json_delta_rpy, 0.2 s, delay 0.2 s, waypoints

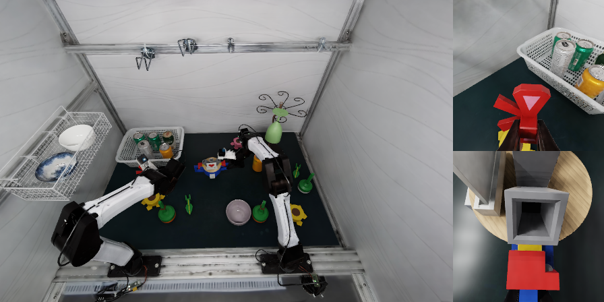R 451 -80 67, -5 60 -80, 100 7 -1, 12. L 324 282 198, 60 69 -41, 74 -67 -5, 16. Camera -135 -60 882, 65 -1 -76, -2 -100 0

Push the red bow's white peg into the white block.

{"right": {"position": {"x": 0.1, "y": 0.0, "z": 0.0}, "rotation": {"roll": 0.5, "pitch": -0.3, "yaw": -0.1}, "grip": 0.00}, "left": {"position": {"x": 12.5, "y": -103.2, "z": 77.0}, "rotation": {"roll": -21.8, "pitch": -39.2, "yaw": 4.2}, "grip": 0.00}}
